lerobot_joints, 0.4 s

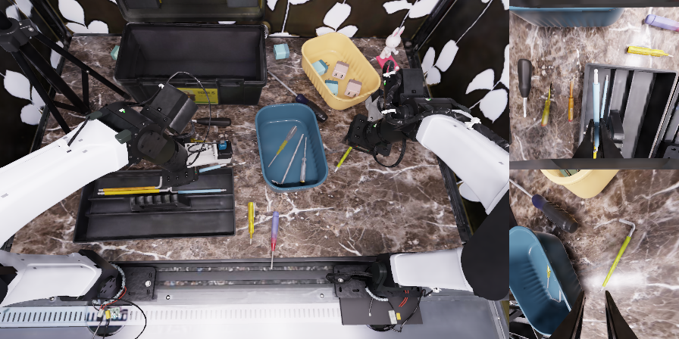R joints 1 88 58 -43 -12 20, 322 -262 88, 28 22 -93, -26 -92 -29, 27. L joints -33 84 62 -53 8 47, 236 118 106, 10 -24 -97, -99 -16 -6, 7. Camera 0 0 700, 38 -3 -93, -1 -100 3
{"right_j1.pos": 1.0, "right_j2.pos": 87.8, "right_j3.pos": 58.0, "right_j4.pos": -43.1, "right_j5.pos": -12.2, "right_j6.pos": 20.0, "right_grip.pos": 29, "left_j1.pos": -33.5, "left_j2.pos": 84.0, "left_j3.pos": 61.6, "left_j4.pos": -53.3, "left_j5.pos": 7.8, "left_j6.pos": 46.9, "left_grip.pos": 8}

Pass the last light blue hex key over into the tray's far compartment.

{"right_j1.pos": 4.0, "right_j2.pos": 99.3, "right_j3.pos": 69.7, "right_j4.pos": -57.5, "right_j5.pos": -1.2, "right_j6.pos": 37.8, "right_grip.pos": 30, "left_j1.pos": -38.1, "left_j2.pos": 94.2, "left_j3.pos": 69.6, "left_j4.pos": -63.6, "left_j5.pos": -0.8, "left_j6.pos": 49.2, "left_grip.pos": 0}
